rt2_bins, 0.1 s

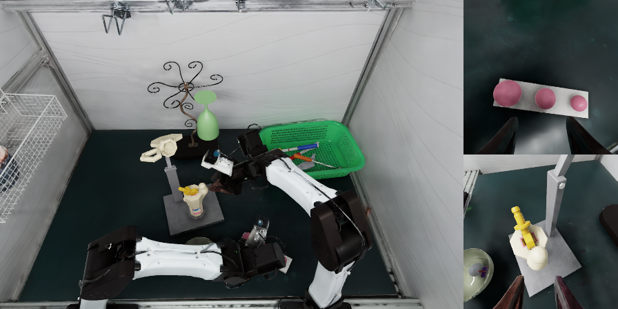R 333 -12 185, 8 78 -62, 99 -13 -3, 35. L 161 -149 81, 54 -33 -77, -40 -91 11, 58. Camera -140 -65 878, 65 0 -76, -1 -100 0

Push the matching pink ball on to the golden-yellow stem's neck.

0 128 128 128 128 128 128 161 128 126 127 129 127 128 94
